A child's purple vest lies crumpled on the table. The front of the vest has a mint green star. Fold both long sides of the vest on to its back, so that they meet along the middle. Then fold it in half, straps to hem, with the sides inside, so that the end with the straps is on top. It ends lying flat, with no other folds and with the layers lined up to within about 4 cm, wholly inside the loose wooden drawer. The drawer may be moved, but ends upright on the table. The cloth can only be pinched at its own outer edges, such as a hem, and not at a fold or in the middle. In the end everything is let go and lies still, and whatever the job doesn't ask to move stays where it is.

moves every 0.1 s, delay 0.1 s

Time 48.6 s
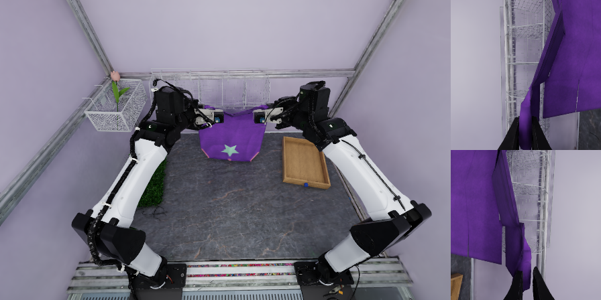C551 R539600381457531585496405532012 L480601381536532588499594466011

R501433529523501502490 L498430526524500499490
R504452518518501502490 L496448515519499499490
R504476508511501501490 L496472504511499500490
R503483507508501501490 L497478502509499500490
R503484507508502501490 L497479502509499500490
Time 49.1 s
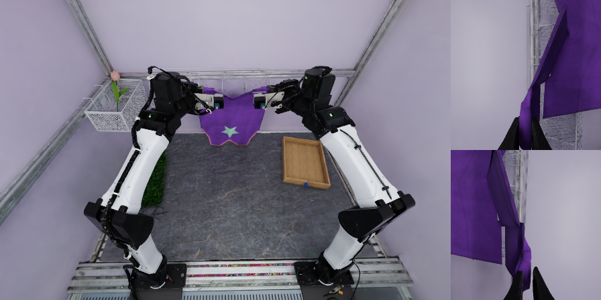C551 R538587388456517588497402518012 L480588388536518591499598481011

R504484507507502501490 L497479502509499499490
R504485507507502502490 L497480502508499499490
R503488505505502501490 L497484502506499499490
R502491503503502501490 L497489501504499499490
R501494501 L498495501
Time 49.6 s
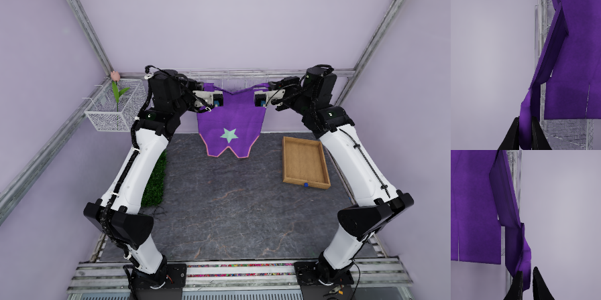C551 R539584390456512589498401513012 L480584388536512592499599488011

R501497500 L499501501
L500503501
R501502500 L500504501
R500502500 L500504501
R500502499 L500504501
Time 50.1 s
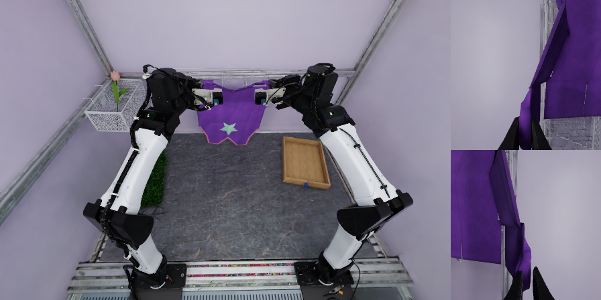C551 R539583390457511589499401511012 L480582389536510593500599490011

R499502499 L500504501
R500502500 L500504500
R500502500 L500504500
R500502500 L500503500
R499502499 L500503500
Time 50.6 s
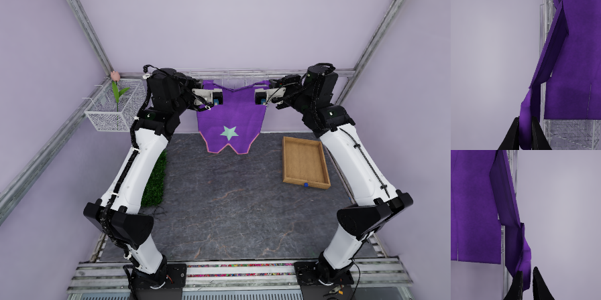C551 R539583390457511590499401511012 L480582389536510593500599490011

R499502499 L501503500
R500502500 L500503500
L500502500
L501502500
hold
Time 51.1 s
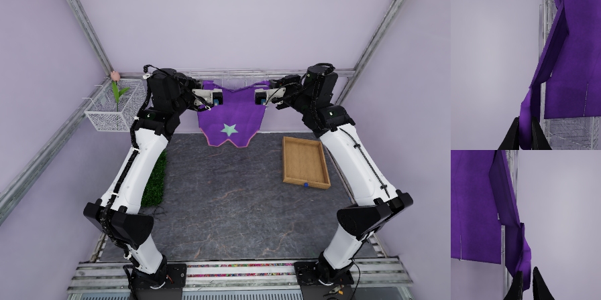C551 R539583390457511590498401511012 L480583389536510593500599489011

hold
hold
hold
hold
hold
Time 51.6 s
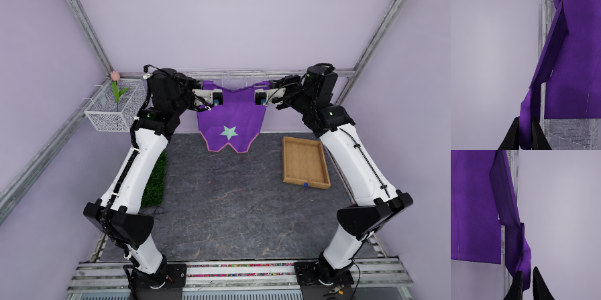C551 R539583390457511590498401512012 L480583389536511593500599489011

hold
hold
hold
hold
hold
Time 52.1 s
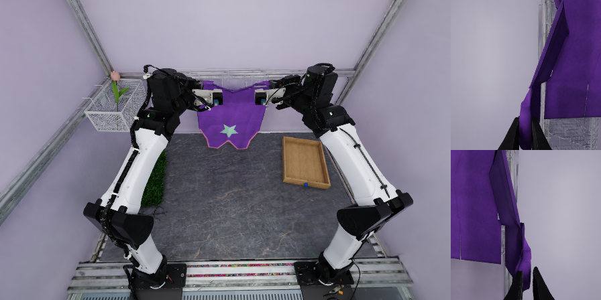C551 R539583390457511590499401512012 L480583389536511593500599489011

hold
hold
hold
hold
hold
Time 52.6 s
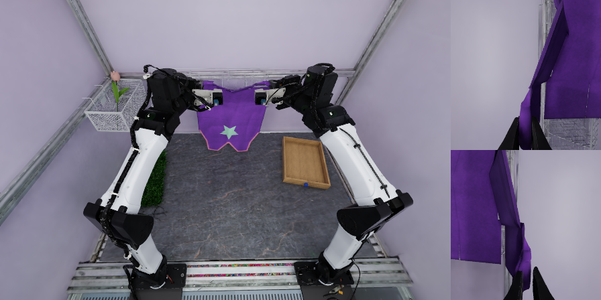C551 R539583390457511590499401512012 L480583389536511593500599489011

hold
hold
hold
hold
hold
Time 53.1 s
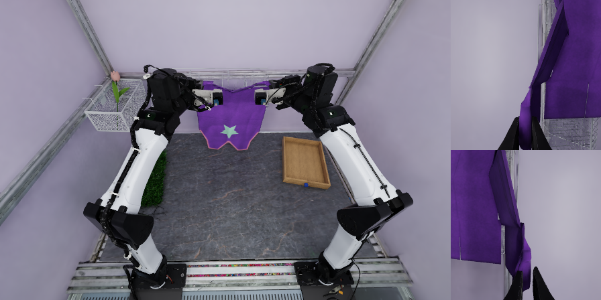C551 R539583390457511590499401512012 L480583389536511593500599489011

hold
hold
hold
hold
hold
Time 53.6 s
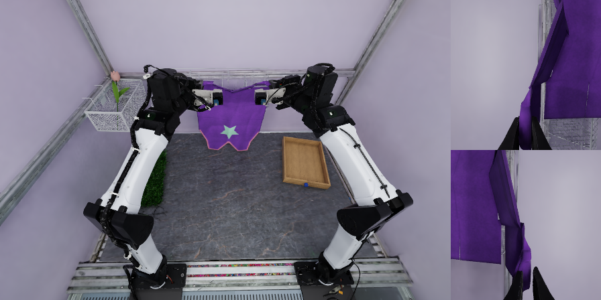C551 R539583390457511590499401512012 L480583389536511593500599489011

hold
hold
hold
hold
hold
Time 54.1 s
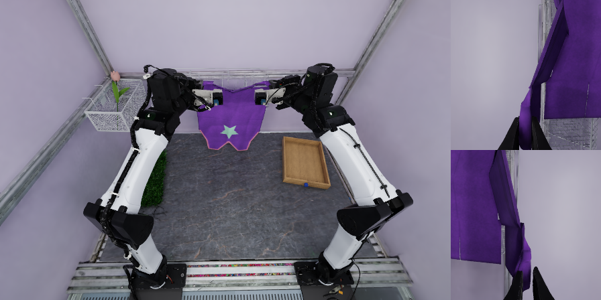C551 R539583390457511590499401512012 L480583389536511593500599489011

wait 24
R500501485 L500501485
R500502470 L500502470
R502502463 L499499462
R502494453 L499484452504500499490
R504488449505500502490 L498477448506500498490
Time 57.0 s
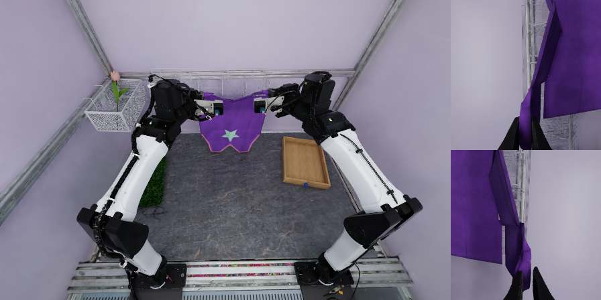C551 R539589384457517589496402517012 L480591383535518592497598482011

R505492455504501502490 L498482454505500498490
R505499458502501502490 L498493457503500498490
R504505463500502502490 L498499462501500498490
R504511466498502501490 L498504465
R504506474 L498498473501499498490
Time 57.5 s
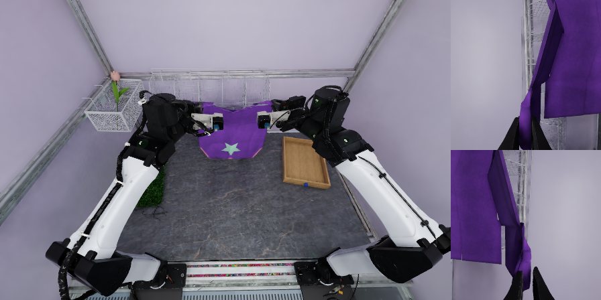C551 R539590368455516588497401516012 L480592367536518591497598482011

R505506479498502501490 L498497477500499498490
R505509482497502501490 L498496480499499498490
R504512482496502501490 L498501481498499498490
R504513482495502500490 L497502482497500499490
R504511484495501500490 L497502483497500499490
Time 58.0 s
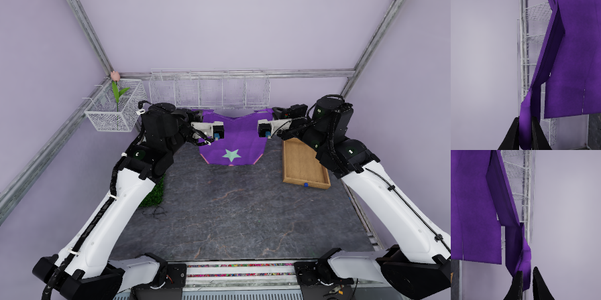C551 R539592362456518588498402519012 L480594361536520591498598479011

R504510485496501500490 L498500485
R504511486496501500490 L498501485498500499490
R504512485496501499490 L499501485497500499490
R504510486496501499490 L498500485
R504508488497501500490 L498498487
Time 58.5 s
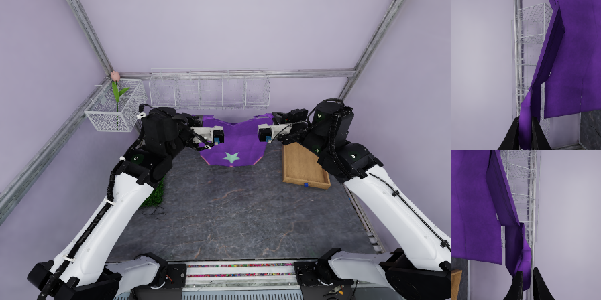C551 R539595359456521587498403522012 L480597358536523590499597475011

R504506490 L497496489
R503506492 L497495491
R503505493 L498495492
R503505493 L498494492
R503505493 L498494492
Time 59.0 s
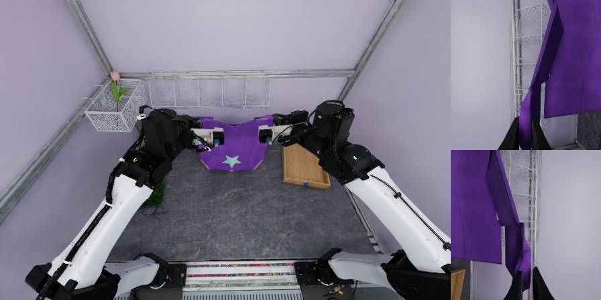C551 R540595358456522587499403524012 L480598357535525590499597474011

R503503494 L499494493
R502501496 L499496496
R501500498
hold
R500502500
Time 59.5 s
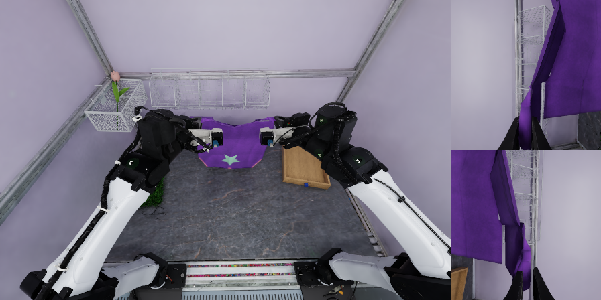C551 R540596356457522587499403524012 L480596355536523590500597475011

hold
hold
hold
hold
hold
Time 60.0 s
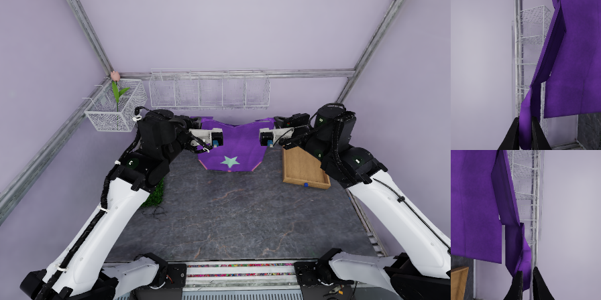C551 R540596356457523587498403525012 L480596355536523590500597475011

hold
hold
hold
hold
hold
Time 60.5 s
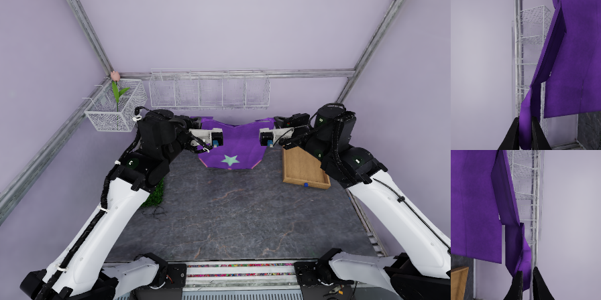C551 R540596356457523587498403525012 L480596355536523590500597475011

hold
hold
hold
hold
hold
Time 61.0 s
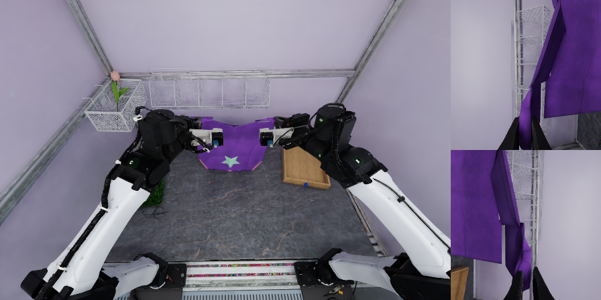C551 R540596356457523587498403525012 L480596355536524590500597475011

hold
hold
hold
hold
hold
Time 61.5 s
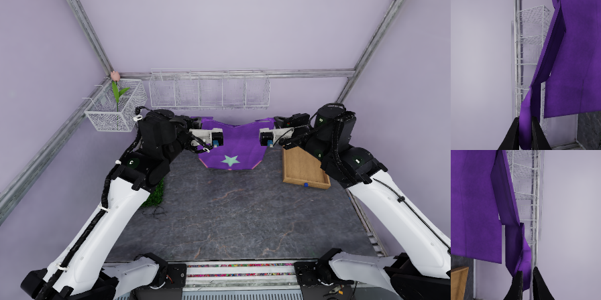C551 R540596356457523587498403525012 L480596355536524590500597475011

hold
hold
hold
hold
hold
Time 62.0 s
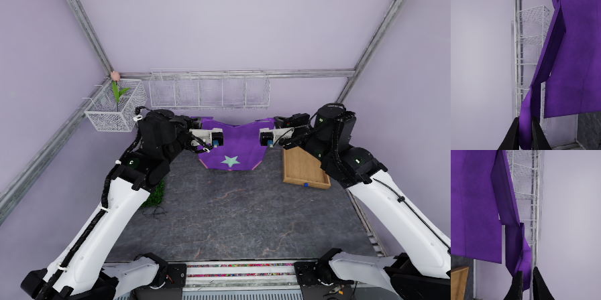C551 R540596356457523587498403525012 L480596355536524590500597475011

hold
hold
hold
hold
hold
hold
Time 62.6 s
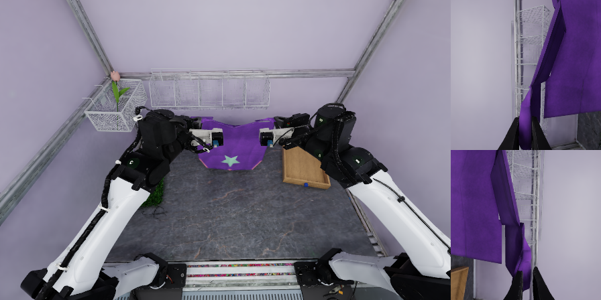C551 R540596356457523587498403525012 L480596355536524590500597475011

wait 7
R499508487493500499490 L501508487493500500490
R498516474486500499490 L502516474486500500490
R499517472485500499490 L502517471485500500490
R502519468484501500490 L499518464484499499490
R505522467483503500490 L495518460484498499490
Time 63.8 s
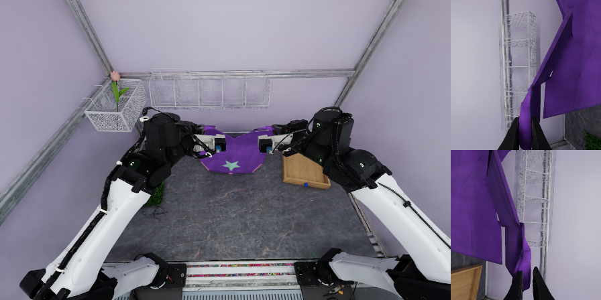C551 R539601350456533583496406535012 L482602350537534587498593464011

R504526465482502500490 L494521459483498499490
R504533465479502500490 L494528459480498499490
R505539466477503499490 L494534461477498500490
R504537473479503498490 L494532467480498500490
R503541473477502497490 L494534466479498500490
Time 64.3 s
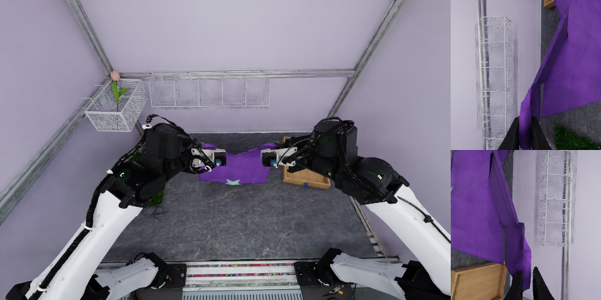C551 R540608336455548575498415553012 L482610337537551578500584446011

R504544472476502497490 L494535464478499500490
R503539474479502498490 L495531468480499500490
R502540471479501498490 L496536466479500501490
R501542468479500499490 L498540464479500500490
R501542467479500499490 L498542462479501500490
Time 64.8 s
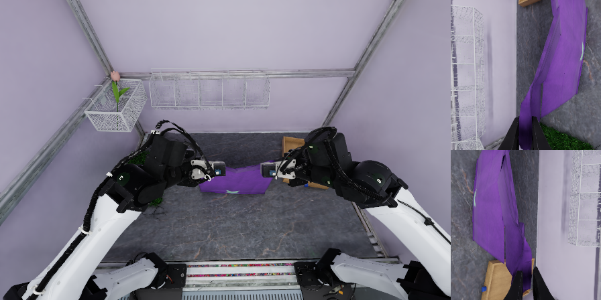C551 R541620328458565564498429570012 L481620328535566566502571429011

R501544465478500499490 L498542460479501500490
R500545465478500499490 L498540460479500500490
R500545465478499499490 L498540461479500499490
R500546465479499499490 L498541461479500499490
R500544465480499499490 L497542462480500499490
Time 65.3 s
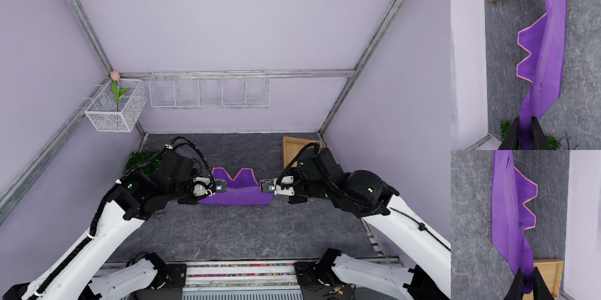C551 R541634317459577548498446584012 L482634317535579550502553415011

R500544466480499499490 L499541461481501499490
R500543467480500500490 L499541462481501499490
R500544467480500500490 L499540463481501499490
R499544467481500500490 L499539465482500499490
R498542468482499500490 L499539465483501499490
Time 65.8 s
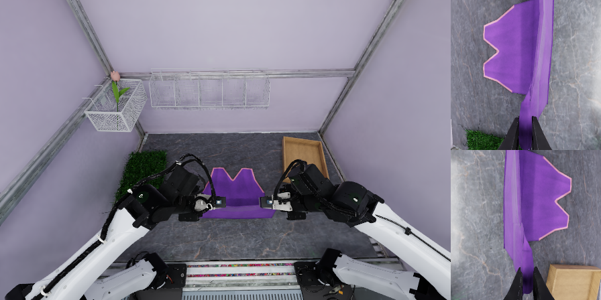C551 R542650306460586532498465594012 L481650306535587533502535406011

R497541470483499501490 L500539466484501499490
R497540472484500501490 L501538468484501498490
R497540472486500501490 L502538470486500498490
R497539472487499501490 L502537471487500498490
R497538474488499501490 L502535472488500498490
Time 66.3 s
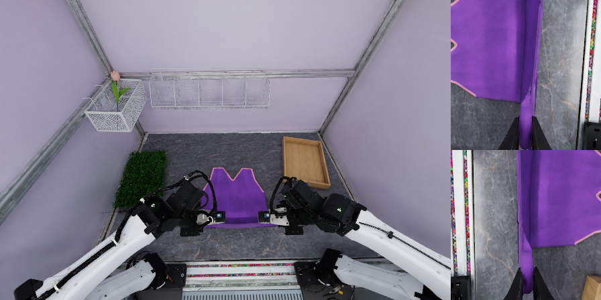C551 R543664297461590517498480598012 L481665296535592519502519402011

R497527481490500501490 L502523479491500498490
R496522484492500501490 L502519482492500498490
R496518485493500502490 L502516483494501498490
R498520484493499501490 L500517482493501498490
R499519485493499500490 L499516483494501499490
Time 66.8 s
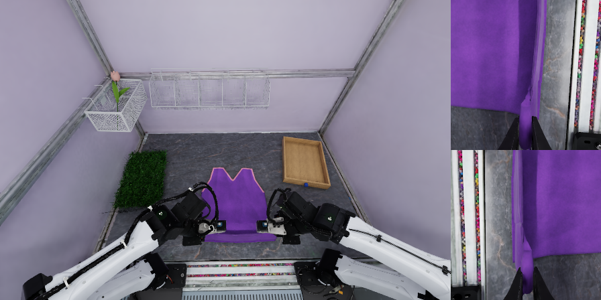C551 R542676290461591509498489599012 L482676290536593511503510401011

R499515487493499500490 L499512485494501499490
R499513487494499500490 L500510486495501499490
R500513488494499500490 L499509486495501499490
R500513487494499499490 L499510486495501500490
R501513488494499499490 L496512485494501501490
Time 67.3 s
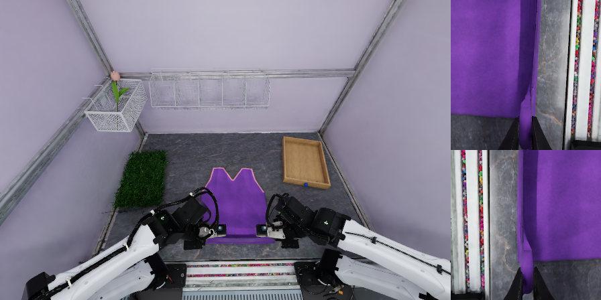C551 R542680288460591507498492600012 L483680288538592509503509400011

R502513487494499499490 L494514484493501502490
R504513487494499497490 L492514484492501503490
R506513487493499496490 L491514484492501504490
R507513488493499495490 L489513484492501505490
R508513489493499495490 L490510486493501505490
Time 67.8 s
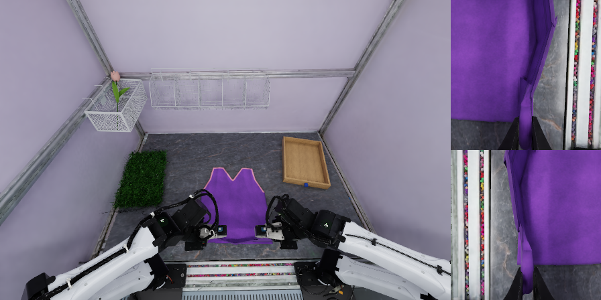C551 R540680288456590507499491600012 L484681287541591510503509400011

R508513489493499495490 L492508487494501504490
R508513489493499495490 L493506488494501504490
R508513490494499495490 L494505489495501503490
R509512491495500494490 L495503493496501502490
R510510493496500494490 L497502495
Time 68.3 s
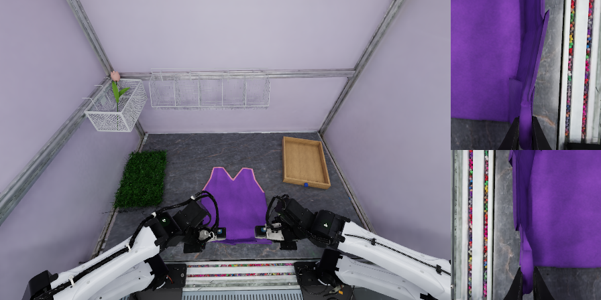C551 R540680287455589505498493600012 L482683285538593505503504400011

R510509495497500494490 L499501498
R510509495498500494490
R510508495498500495490
R510508496498500495490
R510508496498500494490
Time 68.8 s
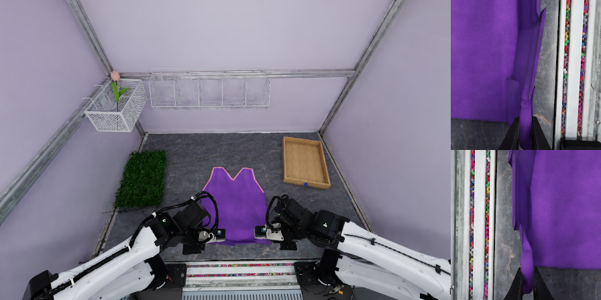C551 R539681286454589504497494600012 L481683283537593503502502400011

R510508496498500494490
R510508496499500494490
R504501501
R495491507505500503490
R492489508505500505490
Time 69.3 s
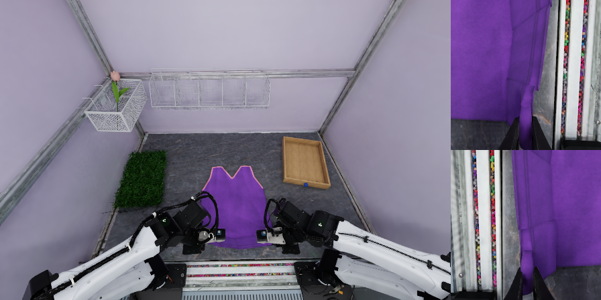C551 R544686283464593498498501600012 L481683283537593502502502400011

R491490507504500505490
R491491506503500504490
R492492505503500504490
R493493504502500503490
R496497502
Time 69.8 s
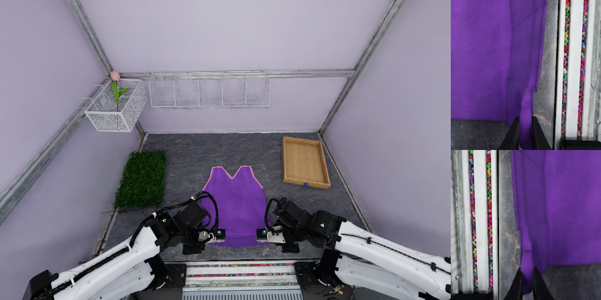C551 R543684284462592501498498600012 L481683283537593502502502400011

R498498501
hold
hold
hold
R500511493497500500490 L500510494498500500490
R500522487494500500490 L500521488496500500490
